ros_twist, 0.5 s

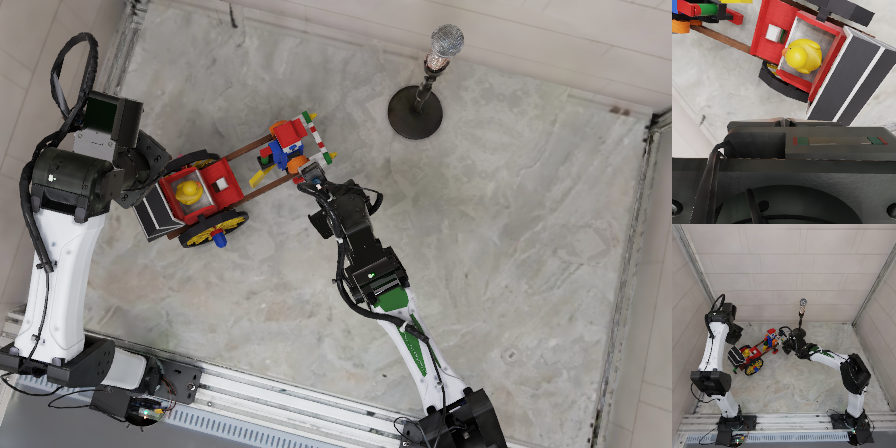R 429 57 163, 63 54 -57, -71 68 -14, 0. L 365 315 285, 29 4 -96, -85 47 -24, 0. Camera 236 -15 1139, 13 3 -99, 24 -97 0

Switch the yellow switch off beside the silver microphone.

right_twist: {linear: {x: 0.000, y: 0.000, z: 0.000}, angular: {x: 0.00, y: 0.00, z: 0.00}}
right_gripper: {position: 0.000}
left_twist: {linear: {x: 0.003, y: 0.001, z: 0.002}, angular: {x: 0.01, y: -0.01, z: 0.01}}
left_gripper: {position: 0.000}
